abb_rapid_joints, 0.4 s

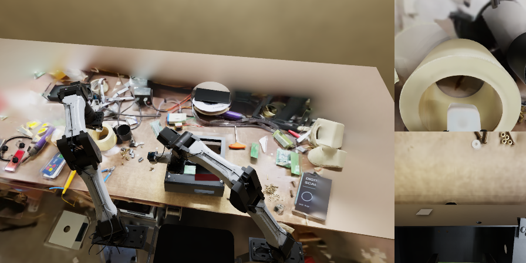R joints 56 137 131 -72 -8 -33, 266 131 100, -1 26 -97, 100 0 0, 35. L joints 26 136 135 -87 2 21, 421 504 117, 5 -1 -100, 8 -100 1, 24. Camera -97 11 971, 54 3 -84, 9 -100 2
T_ROB_R: MoveAbsJ [56.0,136.9,131.4,-72.2,-8.3,-33.5], vmax, fine, tool0;
T_ROB_R: g_MoveTo 34.7;
T_ROB_L: MoveAbsJ [25.6,136.1,135.3,-87.4,1.9,20.5], vmax, fine, tool0;
T_ROB_L: g_MoveTo 23.8;

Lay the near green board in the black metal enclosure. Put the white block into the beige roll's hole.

T_ROB_R: MoveAbsJ [56.2,137.1,121.5,-61.9,-8.0,-33.3], vmax, fine, tool0;
T_ROB_R: g_MoveTo 24.0;
T_ROB_L: MoveAbsJ [25.3,136.9,125.4,-78.5,0.4,20.3], vmax, fine, tool0;
T_ROB_L: g_MoveTo 12.6;
